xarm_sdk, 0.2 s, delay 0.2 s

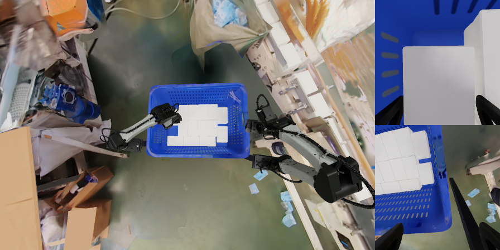R 187 -316 884, 7 5 -100, -2 -100 -5, 93. L 258 235 456, 43 5 -90, 10 -99 -1, 90. Camera 59 -3 1757, 11 8 -99, 13 -99 -6
right.set_servo_cartesian([186.9, -315.9, 883.5, -177.3, -3.9, -1.2])
right.set_gripper_position(842)
left.set_servo_cartesian([258.5, 235.4, 456.4, -179.3, -25.7, 5.4])
left.set_gripper_position(817)

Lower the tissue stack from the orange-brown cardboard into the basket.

right.set_gripper_position(850)
left.set_servo_cartesian([258.6, 235.9, 530.6, -178.0, -24.3, 4.4])
left.set_gripper_position(833)
